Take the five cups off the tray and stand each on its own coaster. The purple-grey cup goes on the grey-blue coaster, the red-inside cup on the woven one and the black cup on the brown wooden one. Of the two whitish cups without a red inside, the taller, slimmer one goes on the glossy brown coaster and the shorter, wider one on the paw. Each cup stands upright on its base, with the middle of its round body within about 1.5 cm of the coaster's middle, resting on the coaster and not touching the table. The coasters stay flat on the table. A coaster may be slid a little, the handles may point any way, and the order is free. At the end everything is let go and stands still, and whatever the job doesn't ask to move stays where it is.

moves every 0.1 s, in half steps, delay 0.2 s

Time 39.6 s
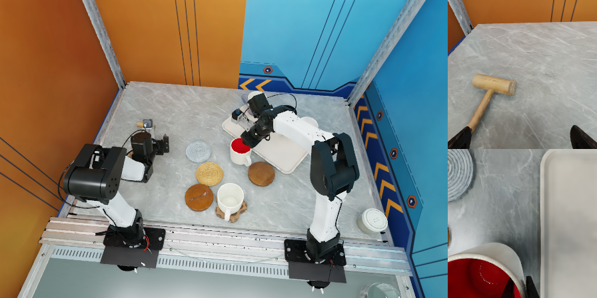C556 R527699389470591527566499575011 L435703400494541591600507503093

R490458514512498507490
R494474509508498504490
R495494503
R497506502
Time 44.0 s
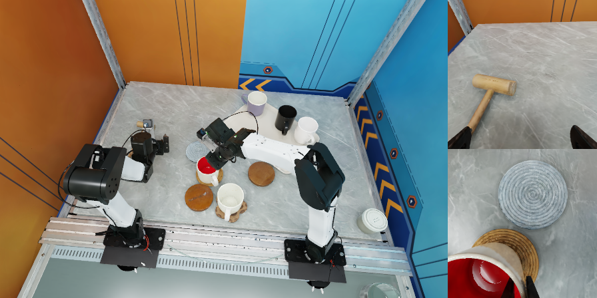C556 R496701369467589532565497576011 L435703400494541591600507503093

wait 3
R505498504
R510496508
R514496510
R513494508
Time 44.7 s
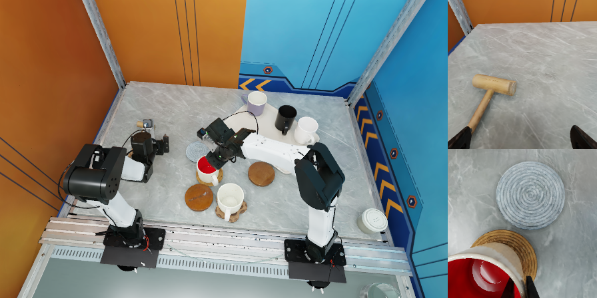C556 R496701370467589532566497575011 L435703400494541591600507503093

R506498501
R501500497
R498500494
R497496495
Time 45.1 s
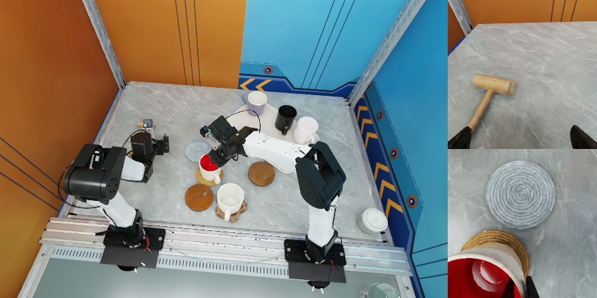C556 R498701372468589533567497574011 L435703400494541591600507503093

R495496496
R495496496
R495496496
R495494496
R495496496
R498496497
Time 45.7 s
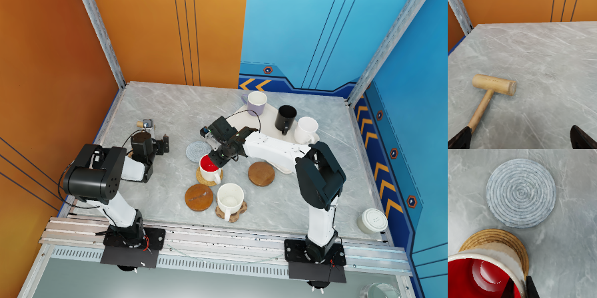C556 R498701372468589533566496575011 L435703400494541591600507503093

R498496497
R499496498
R499496498
R500496500
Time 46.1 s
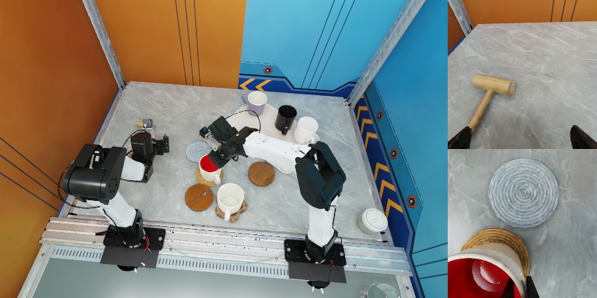C556 R498701371467589532566497575011 L435703400494541591600507503093

R500496500
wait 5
R500506500
R500516500
R500518500500500500520
R500520500500500500520
R502508499499500498516
R508502494496500493500
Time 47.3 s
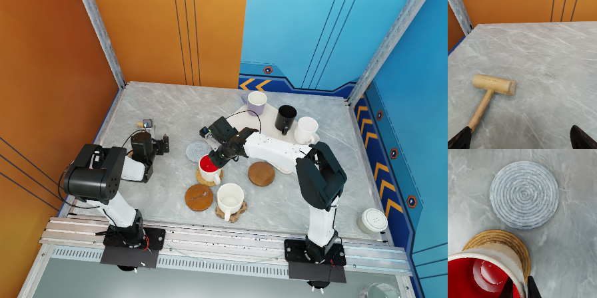C556 R497700372465587534565497576029 L435703400494541591600507503093

R512474492494502492500
R512448492494502492500
R513430494496502493500
R517432493494502492500
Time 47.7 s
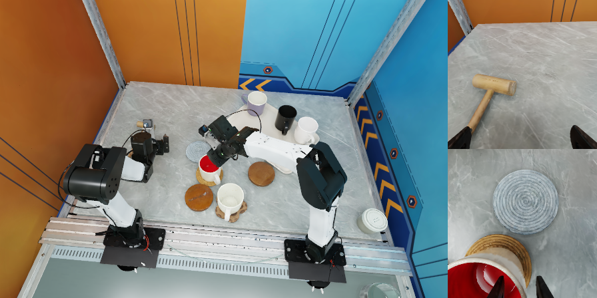C556 R496696373464587534565498576029 L435703400494541591600507503093

R528464498493502490500
R536496507492502488500
R555520538493504490500
R566524569496504493500
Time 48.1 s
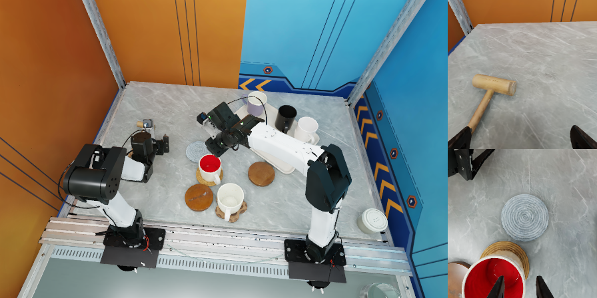C556 R495684374461585536565498576029 L435703400494541591600507503093

R577522607502506499500
R579524630504504502500
R575532643507502503505
R573542644505500504505
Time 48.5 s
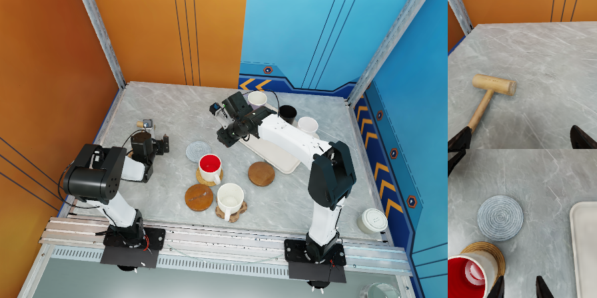C556 R510682392460582542571498571030 L435703400494541591600507503093

R570544639506498506505
R568540640507496507500
R569538642507496507500
R569538642506498508500
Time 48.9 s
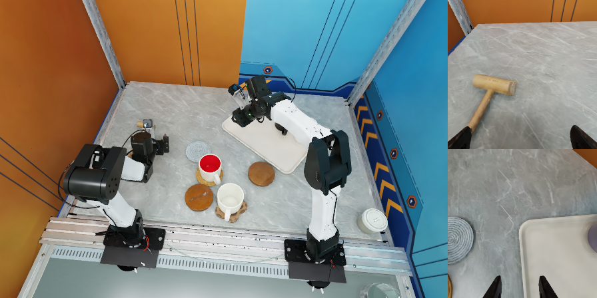C556 R521682414458577549573497568035 L435703400494541591600507503093

R560542621503498508500
R553550599499496506500
R537558562492496503500
R524564539488496501500
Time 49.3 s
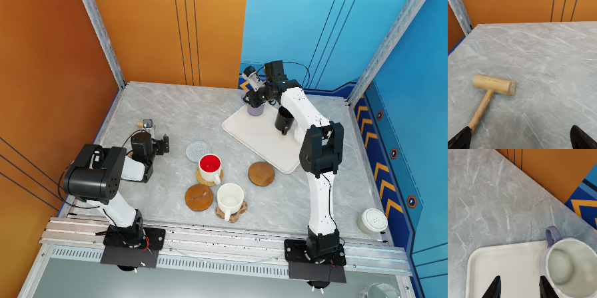C556 R533680438454567558575494566035 L435703400494541591600507503093

R512568511483496500500
R504566499482496498500
R504566492481498496500
R504566492482498495500
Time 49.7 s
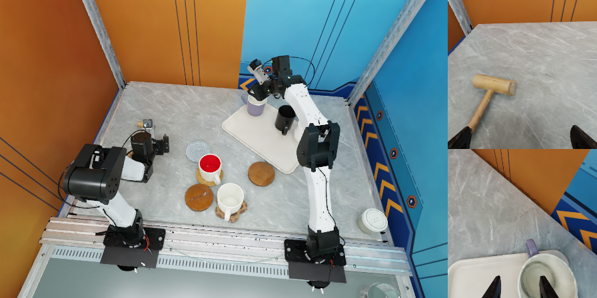C556 R535679444452565559574494567035 L435703400494541591600507503093

R507568493482500495500
R507568496482500495500
R507562496485500496500
R507542496489500498500
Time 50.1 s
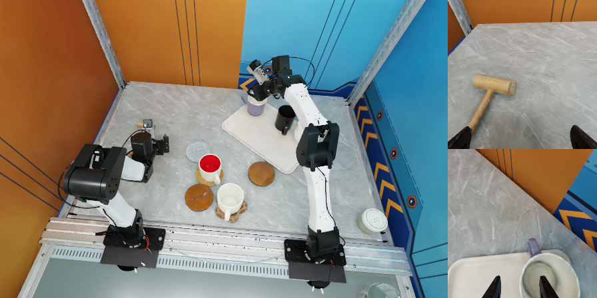C556 R535682443452567557574496568035 L435703400494541591600507503093

R505514497
hold
hold
R497496499
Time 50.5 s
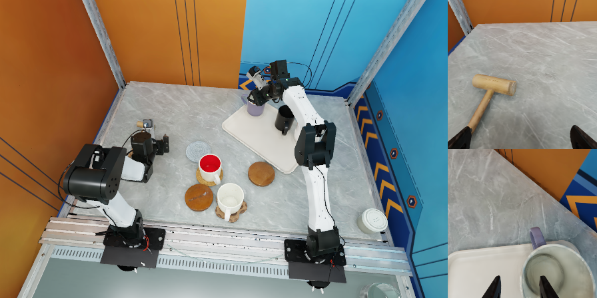C556 R536688443453571553574498568035 L435703400494541591600507503093

R498496501
R498496501
hold
hold
R500496500
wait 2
R497516507
R495534511
R493548512
R493560512
R494556509
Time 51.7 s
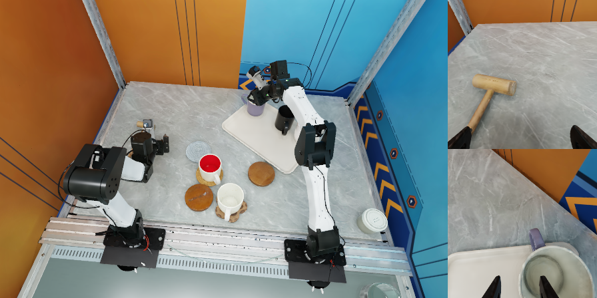C556 R536690444452570554573498568035 L435703400494541591600507503093

R494550506
R495538503
R495528503
R497522502
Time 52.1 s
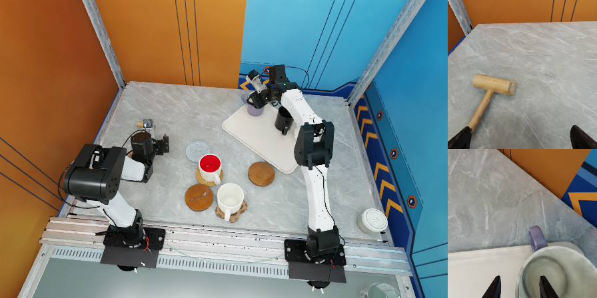C556 R536694444452570554573498568035 L435703400494541591600507503093

R497524499
R497526499
R499524498
R499518498
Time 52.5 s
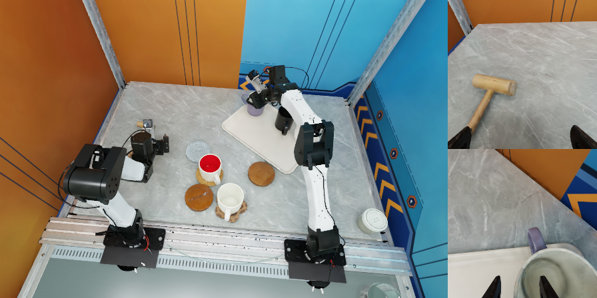C556 R535695445452569554573498568035 L435703400494541591600507503093

R499510498
hold
hold
hold
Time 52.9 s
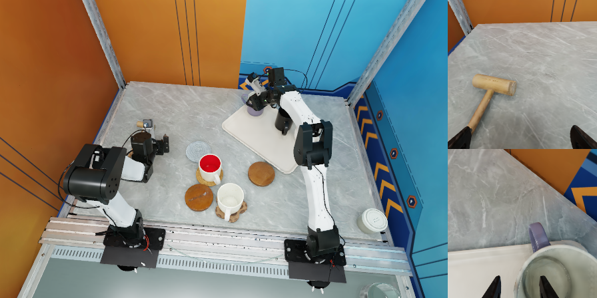C556 R535697445453570553573498568035 L435703400494541591600507503093

R500498500502500499464
R500498500502500499464
R502498499502502499486
R502498499500502500492
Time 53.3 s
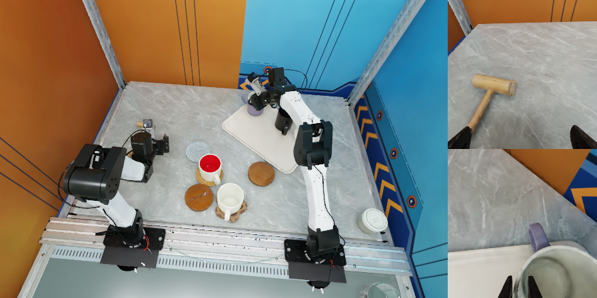C556 R535697445452570554573498568009 L435703400494541591600507503093

R502482499499502498492
R502466499499502498492
R502440499
R499414503
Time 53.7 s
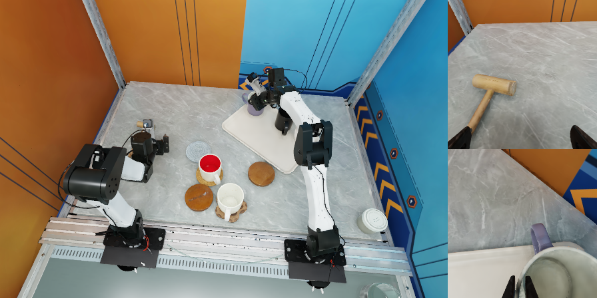C556 R536697444453571552574499568009 L435703400495541591600507503093

R499418506506500501492
R497424507511500502491
R496442505511498502492
R497450507511498502492
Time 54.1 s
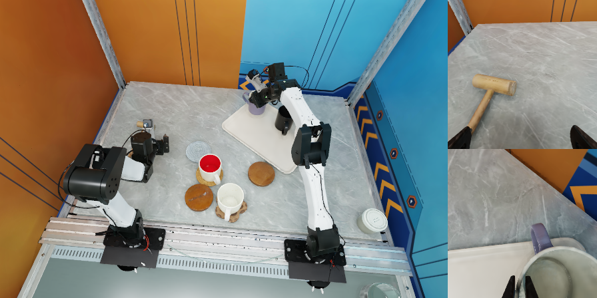C556 R536693444454573550574500567009 L435703400495541591600507503093

R495446511514498503492
R494442516517498503492
R495444518517500503492
R495456513514500503492
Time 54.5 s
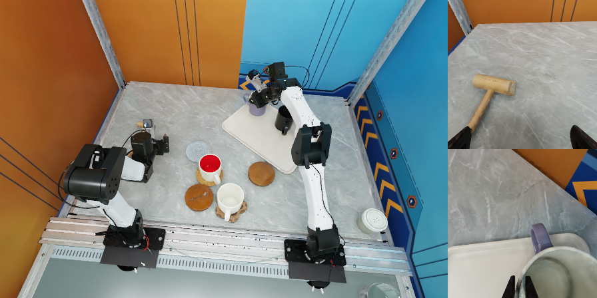C556 R536692443454574549574501567009 L435703400495541591600507503093

R497476507508498502492
R498484504
R498486504
R498486504
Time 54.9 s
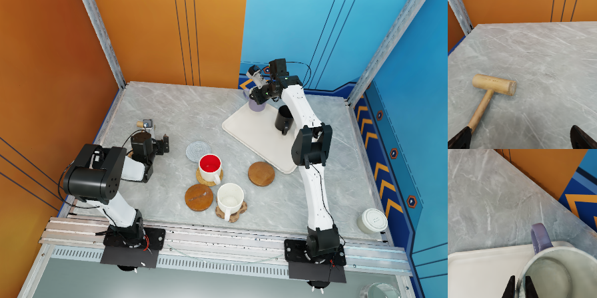C556 R536689444454572552574499567009 L435703400495541591600507503093

R498486504
R497486502
R498488501
R498490501
R499492498
R499494498
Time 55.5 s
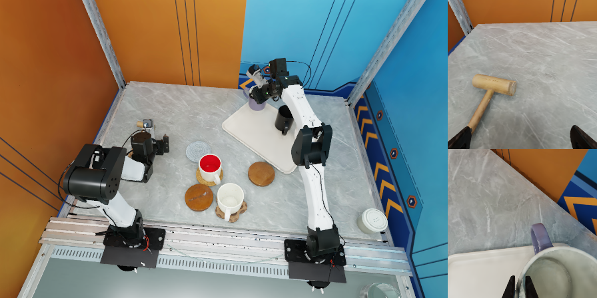C556 R536688445454571553574498567009 L435703400495541591600507503093

R499494498
R499496498
R501496497
R501496497
R501496497
R501496497
R501496497
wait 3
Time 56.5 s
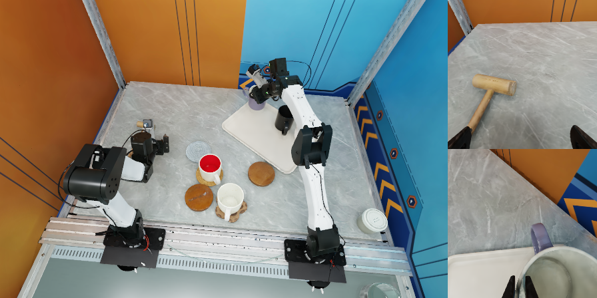C556 R536687445453570553574498568009 L435703400495541591600507503093

hold
R500506500
R500506500
R500504500
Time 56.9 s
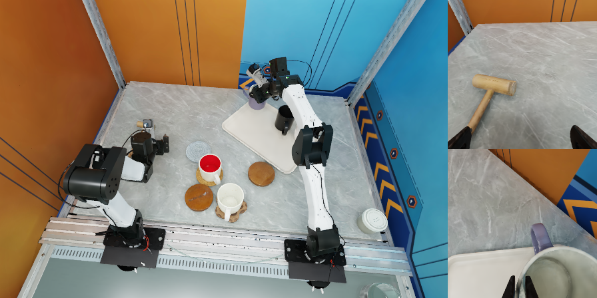C556 R536687445453570553574498568009 L435703400495541591600507503093

R500504500
R490504492
R480504482
R456502460
R436492449
R412480434508504502492
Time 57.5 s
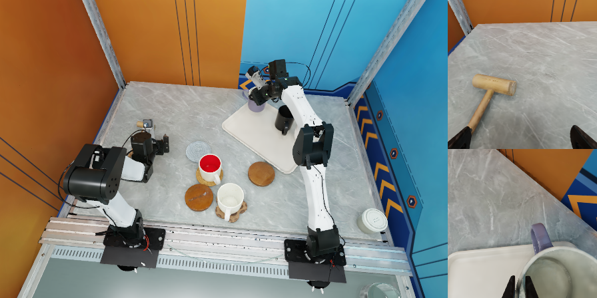C556 R532691439453573549572500569009 L435703400495541591600507503093

R399476429511506502492
R392478423511508502492
R394482425509510503492
R397490427508514502492
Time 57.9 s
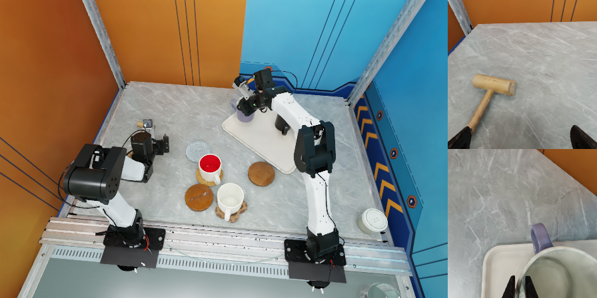C556 R514689422450572548569500572009 L435703400495541591600507503093

R404496425507516500492
R405500424504518499492
R405500424504518499492
R406498426506518501492
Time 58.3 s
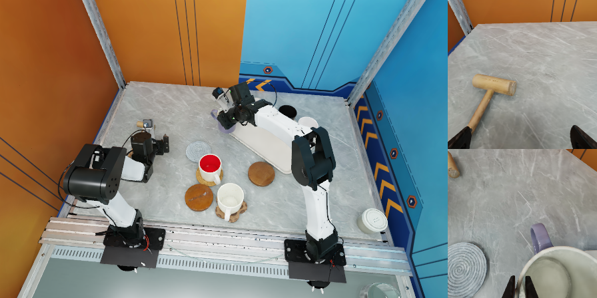C556 R496689407450572548568499573009 L435703400495541591600507503093

R408500425506518501492
R420504436504520499492
R430506446506520498492
R455522470506520498492
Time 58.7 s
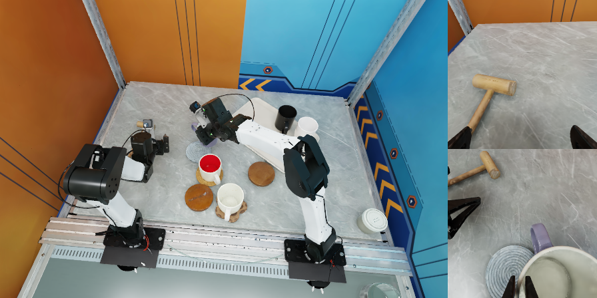C556 R477689389448571547567500574009 L435703400495541591600507503093

R472534490506520498492
R496542515505520497492
R511548527504520495492
R513550527503518493492
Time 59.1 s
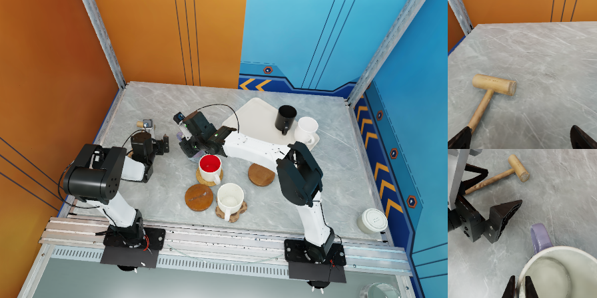C556 R468688380447569549568500573009 L435703400495541591600507503093

R512550525502516492492
R511544524502514492492
R510544522502512492492
R510544522502512492492
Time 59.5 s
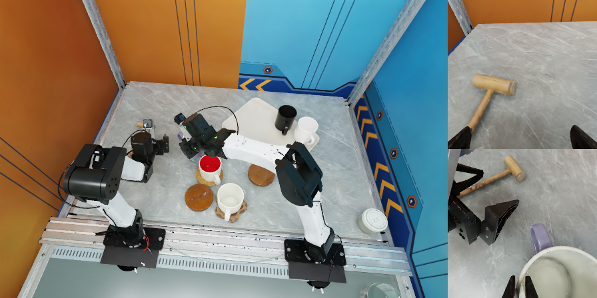C556 R469689381448569550570500572009 L435703400495541591600507503093

R510546522500512490492
R512546521500512490492
R510542518500510490492
R508528512500508493492
